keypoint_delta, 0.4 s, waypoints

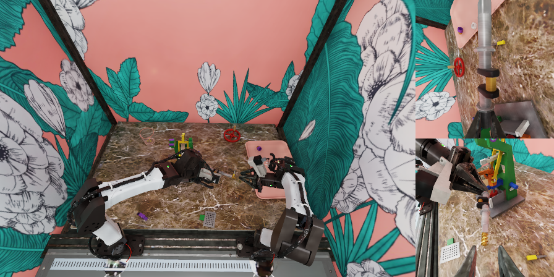R 164 706 364, -89 32 32, 40 22 89, 25. L 9 735 415, 56 66 49, -24 70 -67, 12. Camera 910, 1 78 63, 100 -2 0

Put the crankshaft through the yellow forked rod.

R500500500498499496502501504 L500492501505487511498504494
